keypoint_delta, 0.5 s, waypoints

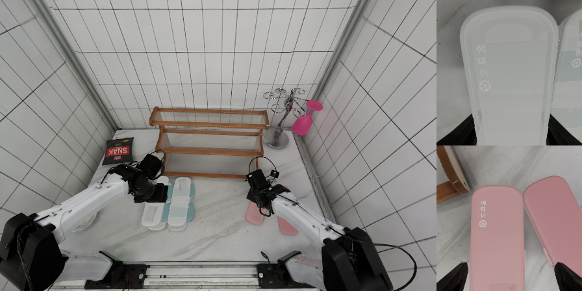R 206 730 325, 27 87 41, 88 -5 -48, 92. L -256 700 311, 3 99 16, 100 -2 0, 72. Camera 791, 0 76 65, 100 0 0

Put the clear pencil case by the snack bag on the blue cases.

R499497501487496505497505503 L501505501455502502535497501
